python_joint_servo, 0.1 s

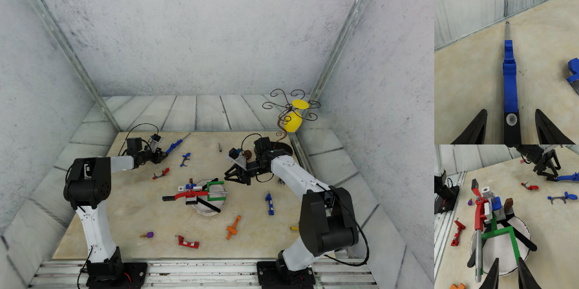R joints 10 95 68 -44 -59 -54, 311 -102 178, 2 87 -49, 97 -14 -21, 21. L joints 3 126 75 10 29 23, 547 244 45, 68 -46 -56, -56 -83 0, 50. Camera -55 -55 792, 66 -1 -75, -1 -100 0
right.servo_j([0.174, 1.659, 1.192, -0.771, -1.033, -0.945])
right.gripper.move(0.021)
left.servo_j([0.046, 2.192, 1.314, 0.170, 0.513, 0.395])
left.gripper.move(0.050)

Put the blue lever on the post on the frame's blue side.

left.servo_j([0.045, 2.199, 1.322, 0.174, 0.522, 0.389])
left.gripper.move(0.051)
